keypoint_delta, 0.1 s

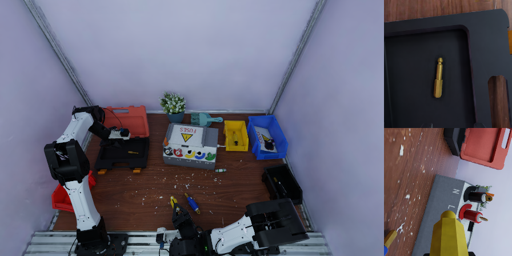R -66 774 226, -42 26 87, -25 -95 17, 26. L -370 761 528, 43 90 1, -6 4 -100, 33. Camera 877, -1 77 64, 100 1 0

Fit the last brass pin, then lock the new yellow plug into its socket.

R500500500497489502503511498 L489518512494504510499500500
